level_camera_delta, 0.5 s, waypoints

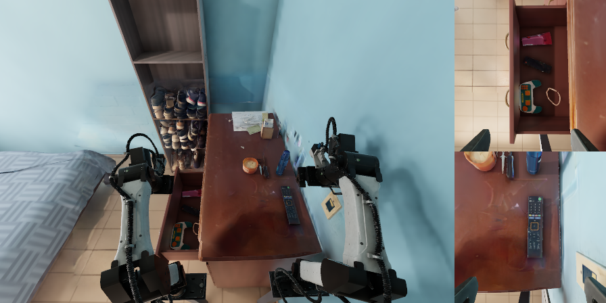R 310 534 372, -2 89 45, 100 2 -1, 94. L -260 598 386, -1 89 45, 100 0 0, 71. Camera 839, 0 72 70, 100 0 0

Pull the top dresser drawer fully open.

L433681522490501506499
